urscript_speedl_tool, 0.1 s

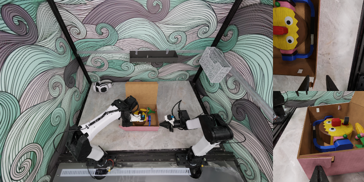R 178 824 355, -97 25 5, 8 8 99, 0. L -51 736 327, 17 98 3, 5 2 -100, 26. Camera 890, -1 76 65, 100 1 0

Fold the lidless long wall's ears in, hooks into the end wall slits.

speedl(in_tool([0.000, 0.000, 0.000, 0.00, 0.00, 0.00]), a=5) # right
rq_move(255) # right
speedl(in_tool([-0.045, 0.009, -0.037, 0.13, 0.60, -0.21]), a=5) # left
rq_move(180) # left
